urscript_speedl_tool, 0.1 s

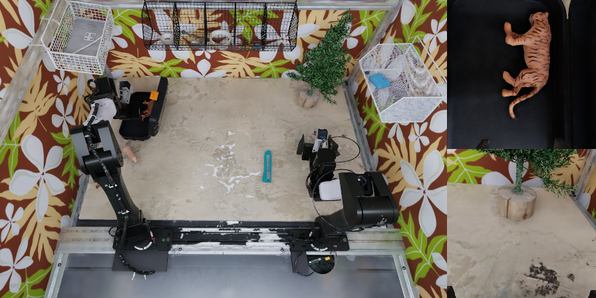R 351 868 525, 18 22 96, 98 -10 -16, 91. L -362 893 666, 19 84 51, 98 -17 -9, 40. Camera 980, 0 88 48, 100 0 0

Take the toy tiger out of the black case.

speedl(in_tool([0.000, 0.000, 0.000, 0.00, 0.00, 0.00]), a=5) # right
rq_move(0) # right
speedl(in_tool([0.028, -0.007, 0.025, 0.02, 0.04, -0.01]), a=5) # left
rq_move(147) # left
